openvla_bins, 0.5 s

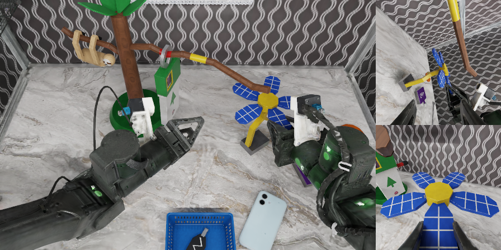R 197 -5 614, -28 -59 75, 96 -23 18, 36. L 12 5 582, 71 -51 48, 33 -37 -87, 55. Camera 714, 1 -57 -82

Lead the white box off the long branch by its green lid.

161 101 152 129 131 134 0 118 121 132 149 99 140 152
